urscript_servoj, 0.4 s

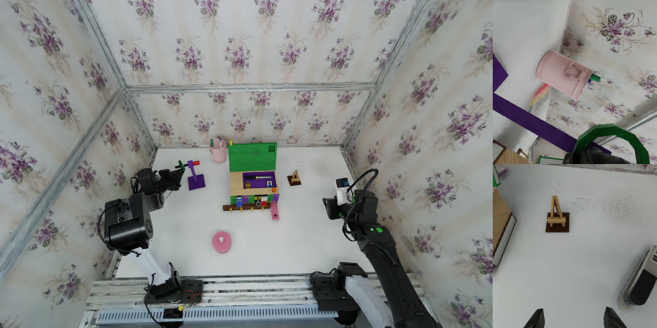R joints -5 46 34 -26 -10 -8, 277 -297 180, 80 11 -59, 13 -99 0, 49. L joints 18 106 49 34 43 -100, 470 335 135, 85 -45 -27, 42 28 86, 8. Camera -118 48 884, 64 -2 -77, -2 -100 0
servoj([-0.0875, 0.7986, 0.5916, -0.4527, -0.1680, -0.1370]) # right
rq_move(126) # right
servoj([0.3200, 1.8500, 0.8583, 0.5935, 0.7584, -1.7446]) # left
rq_move(234) # left

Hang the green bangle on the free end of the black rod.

rq_move(123) # right
servoj([0.3188, 1.8674, 0.8341, 0.6157, 0.7476, -1.7485]) # left
rq_move(255) # left
